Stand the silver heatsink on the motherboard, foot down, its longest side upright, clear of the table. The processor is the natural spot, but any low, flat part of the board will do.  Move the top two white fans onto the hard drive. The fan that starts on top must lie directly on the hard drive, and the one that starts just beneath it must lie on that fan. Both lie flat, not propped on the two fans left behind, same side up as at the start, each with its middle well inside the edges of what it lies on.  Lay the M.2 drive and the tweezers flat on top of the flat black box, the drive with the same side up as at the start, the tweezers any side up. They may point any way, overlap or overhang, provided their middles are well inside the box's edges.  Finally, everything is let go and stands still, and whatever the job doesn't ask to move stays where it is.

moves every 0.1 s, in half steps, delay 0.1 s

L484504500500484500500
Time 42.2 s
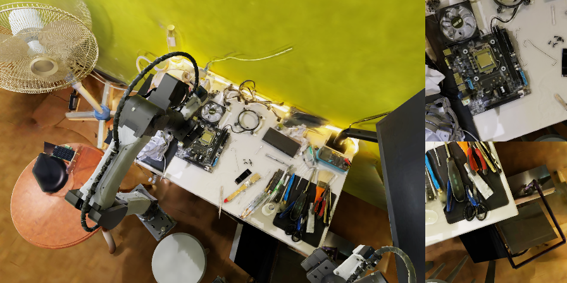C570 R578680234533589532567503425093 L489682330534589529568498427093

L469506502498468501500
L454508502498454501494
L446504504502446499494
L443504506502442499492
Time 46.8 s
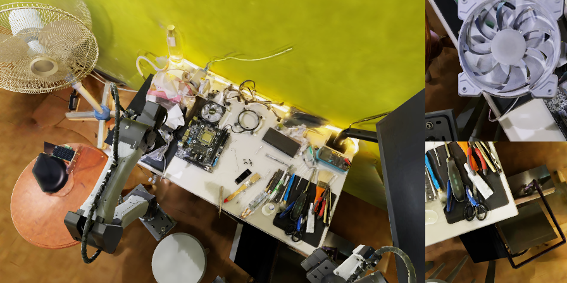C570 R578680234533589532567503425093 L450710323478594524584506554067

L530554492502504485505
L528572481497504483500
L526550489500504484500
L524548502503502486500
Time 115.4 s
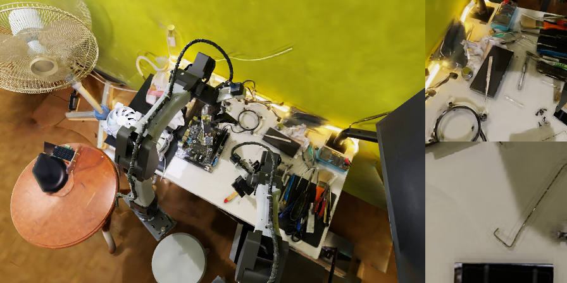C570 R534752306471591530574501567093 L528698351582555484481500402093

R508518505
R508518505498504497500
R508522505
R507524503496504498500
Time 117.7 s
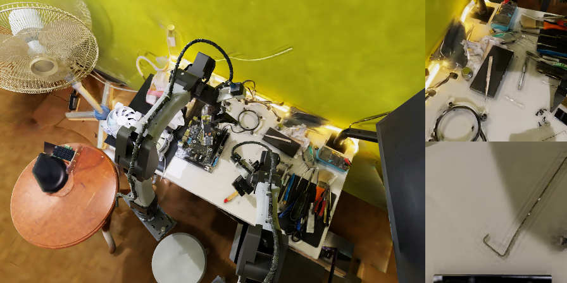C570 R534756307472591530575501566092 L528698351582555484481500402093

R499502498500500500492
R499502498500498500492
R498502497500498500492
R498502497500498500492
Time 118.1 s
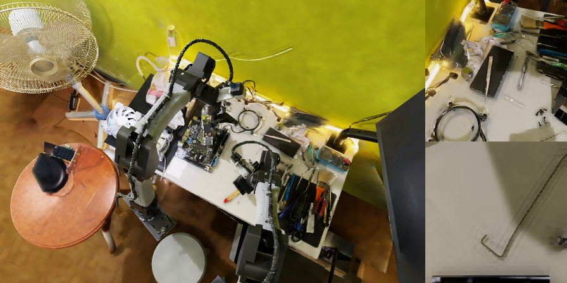C570 R534756308472591530575501566081 L528698351582555484481500402093

R498502497498498501492
R498502497500498500492
R500502496500498500495
R500502496499498498495
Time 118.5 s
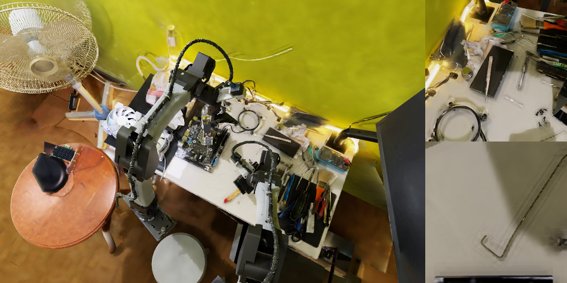C570 R534756308472591531575501566077 L528698351582555484481500402093

R501482502503498498506
R501460506510498497500
R503442510514498496500
R504422514518498494500
R504424514518498494500
R503426517519498496500
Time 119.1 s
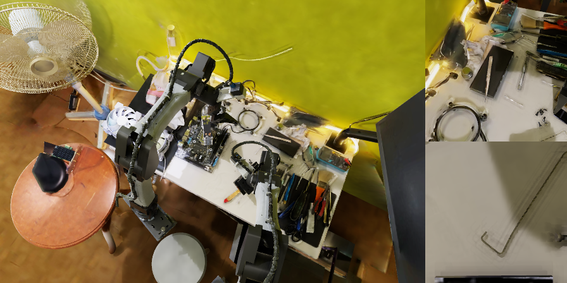C570 R535755307474592530576500566077 L528698351582555484481500402093

R501428521520498498500
R500432519520498498500
R498432520518498499500
R499432522519498500500
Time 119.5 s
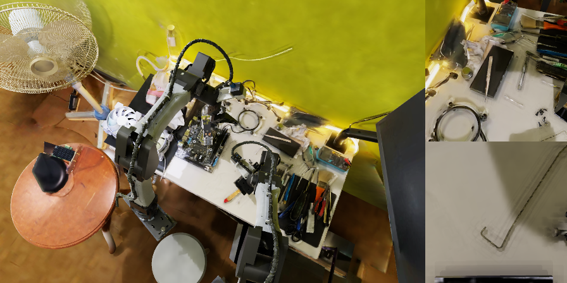C570 R535754307475592530576499565077 L528698351582555484481500402093

R500436523519498500500
R498450520514498501500
R498470515510498501500
R498486513505500501500
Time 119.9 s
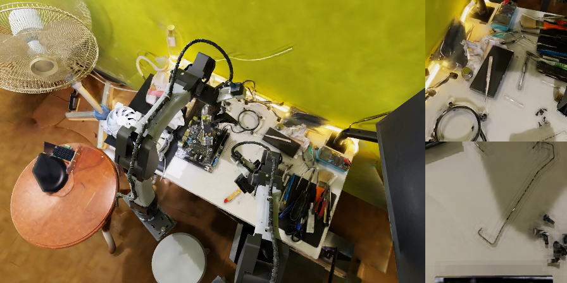C570 R535747308476590536575494566077 L528698351582555484481500402093

R500496507
R499496505
R500498504
hold
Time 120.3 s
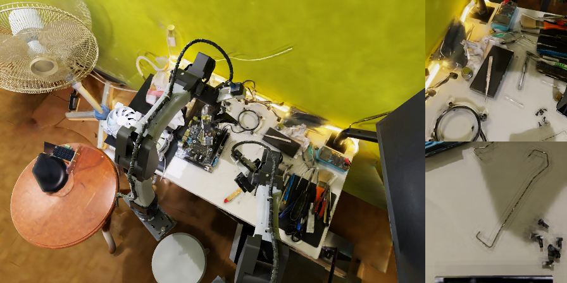C570 R535746309475590537575494566077 L528698351582555484481500402093

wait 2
R523498519503514501500
R544496532504530502500
R566494544503544505500
R579504546501552506500
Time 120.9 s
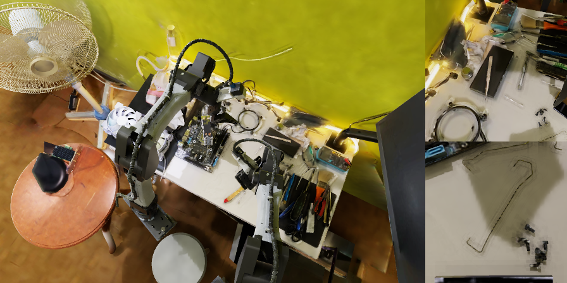C570 R537743313476588541578492562077 L528698351582555484481500402093

R588520543497556507500
R590534537492558507500
R587538537491558508500
R587532537493558509500
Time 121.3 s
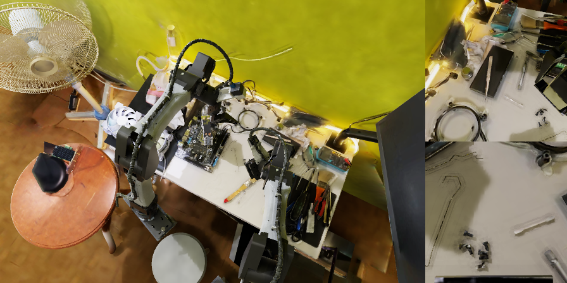C570 R548740321484586549591493541077 L528698351582555484481500402093

R588530538495560508500
R590530537495560508500
R590532537495560508500
R590534535493560509500
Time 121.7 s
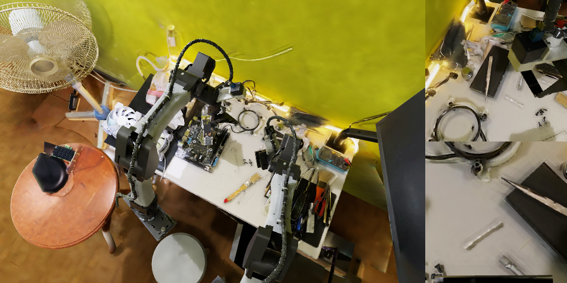C570 R558738329494584554599496517077 L528698351582555484481500402093

R590536530492562507500
R590540526491562508500
R565546508488548507500
R558558503488542507500
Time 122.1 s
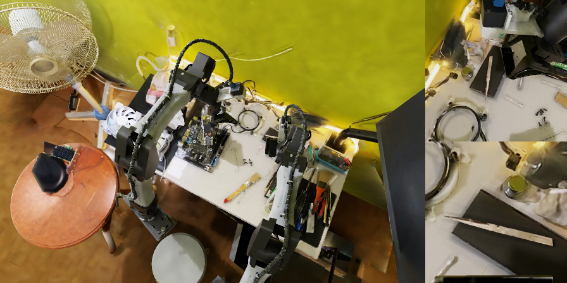C570 R570736338506582557600499492077 L528698351582555484481500402093

R554568500486538508500
R549566501487530505500
R541574494488522503500
R531578486487516501500
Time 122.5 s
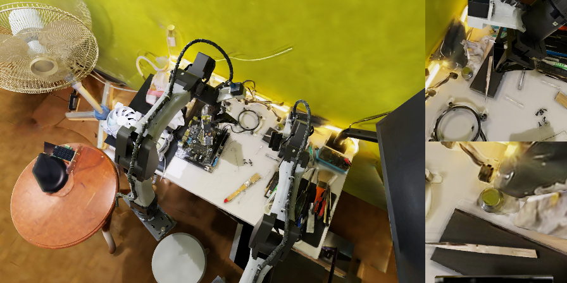C570 R574738341510582556598502479077 L528698351582555484481500402093

R526576489488512500500
R525578492488510500500
R526576494491510501500
R526570496493510500500
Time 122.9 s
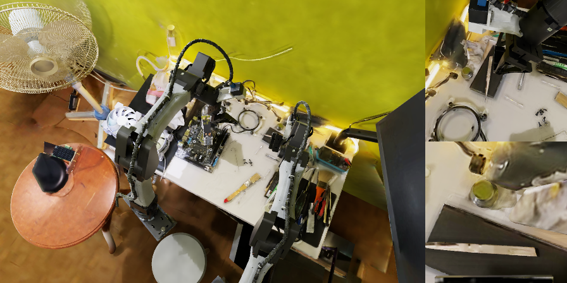C570 R575742341511584553597503476077 L528698351582555484481500402093

R526560496495508499500
R526558496495508499500
R525560495493508497500
R524560493493508497500
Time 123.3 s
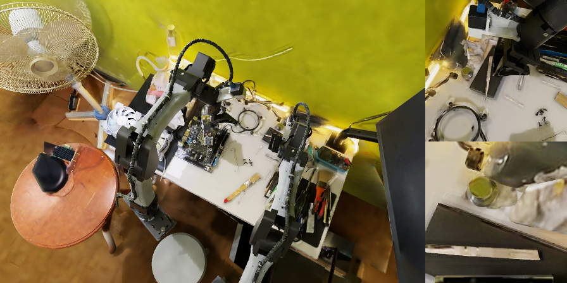C570 R575745341511584553597503476077 L528698351582555484481500402093

R524556490493508497500
R523552491493508497500
R522556487492508498500
R521556485490508499500
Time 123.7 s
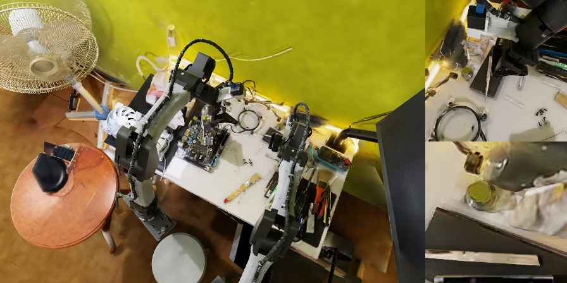C570 R576745342511583554597503476077 L528698351582555484481500402093

R520556486490508499500
R517554485491508501500
R512540488493506500500
R506518494
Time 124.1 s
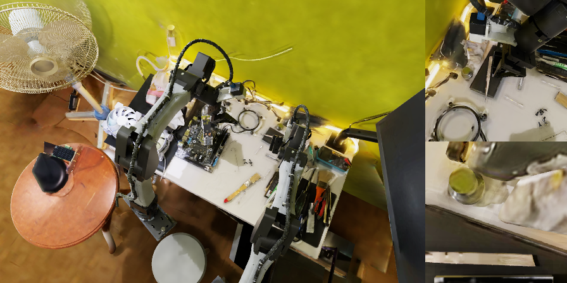C570 R578751341513585551596502473077 L528698351582555484481500402093

hold
hold
hold
hold
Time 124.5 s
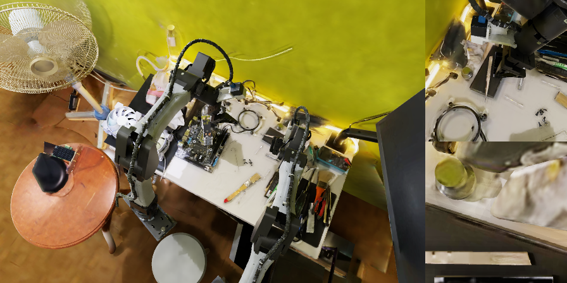C570 R579752340514585550596501472077 L528698351582555484481500402093

R498500501500498500514
R498500501500498500512
R498500501501498502508
hold
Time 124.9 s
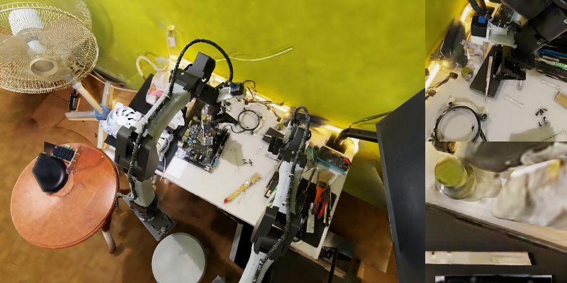C570 R579752340514585550596501472089 L528698351582555484481500402093

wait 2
R500474500503500498500
R500448500508500498500
R491426485511502496500
R480404470515506494500
R468386449519512493500
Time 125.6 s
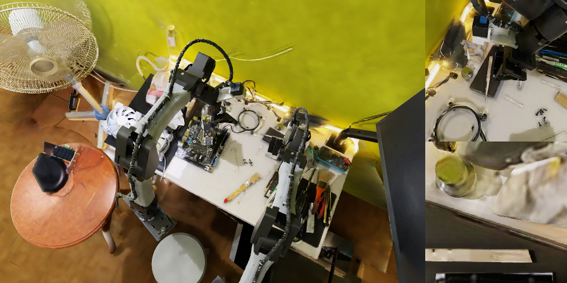C570 R578752338514586550596501472089 L528698351582555484481500402093

R463366450527516491500
R460354452532520488500
R453354456534520487500
R467384480529516490500
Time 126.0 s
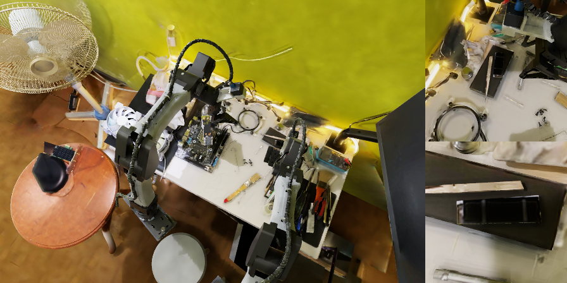C570 R572742325518584552594501465089 L528698351582555484481500402093

R485416498523512491500
R502444511518508494500
R502464503510506497500
R499464503507504496500
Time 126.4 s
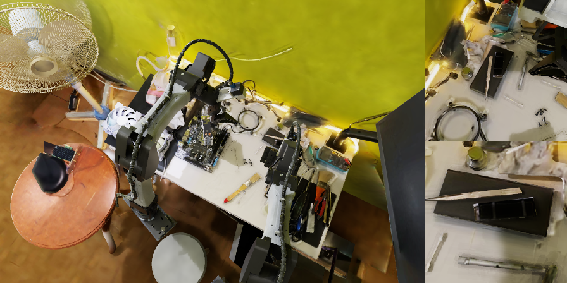C570 R569734324523579557592501461089 L528698351582555484481500402093

R499462503509504495500
R498464504507502496500
R496466505508500498500
R495474503506500499500
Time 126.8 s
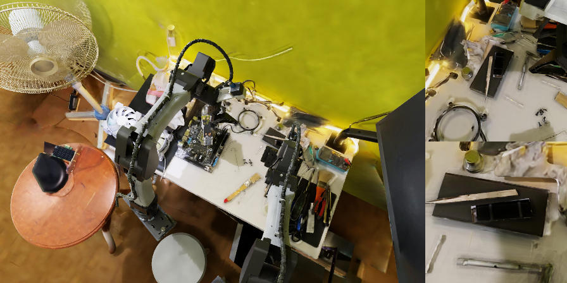C570 R569732324525578558591501460089 L528698351582555484481500402093

R498488501
R498500501
R499506498
R499508498
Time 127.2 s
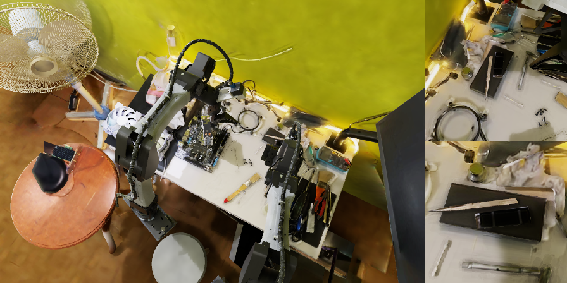C570 R569729324525576560591501459089 L528698351582555484481500402093

R499508498
R499508498
R499506498
R500506500
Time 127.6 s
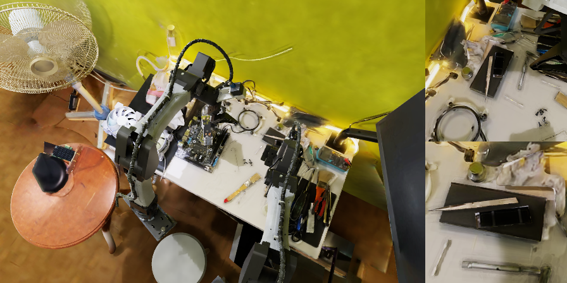C570 R569729324525576560591501459089 L528698351582555484481500402093

R500504500
R500504500
R500504500
R500504500
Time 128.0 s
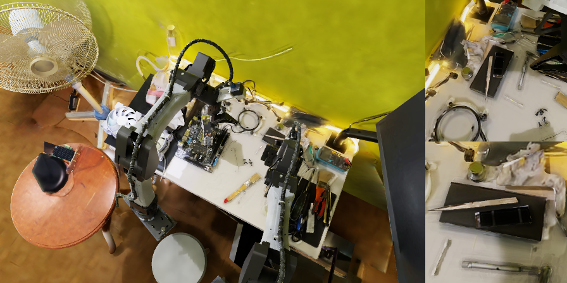C570 R569729324525576560591501459089 L528698351582555484481500402093

R500504500
R500504500
R500504500
R500504500
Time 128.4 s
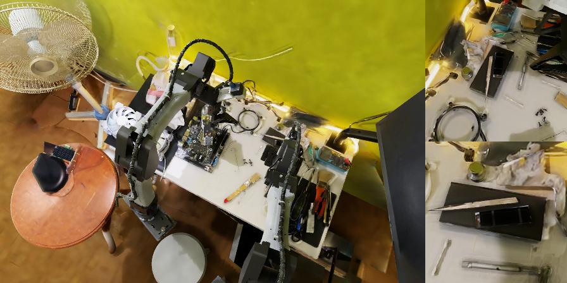C570 R569729324525576560591501459089 L528698351582555484481500402093

done
